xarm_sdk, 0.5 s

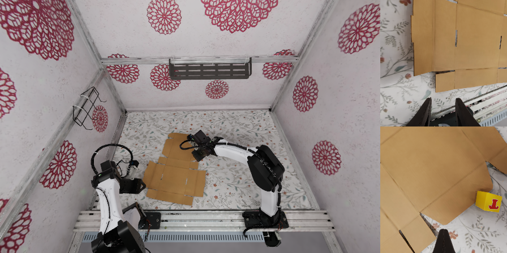R 336 15 62, 32 29 -90, 66 -75 -1, 0. L 137 301 99, 25 -37 -90, -16 -93 33, 32. Camera -126 41 891, 63 1 -78, -1 -100 -2
right.set_servo_cartesian([335.7, 15.1, 61.6, -179.6, -25.9, 41.4])
right.set_gripper_position(0)
left.set_servo_cartesian([137.2, 301.1, 99.5, 159.6, -16.8, -3.7])
left.set_gripper_position(298)

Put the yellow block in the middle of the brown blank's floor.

right.set_servo_cartesian([398.2, -18.0, 69.5, -180.2, -16.7, 27.7])
right.set_gripper_position(3)
left.set_servo_cartesian([137.2, 301.1, 99.3, 159.5, -16.7, -3.7])
left.set_gripper_position(297)
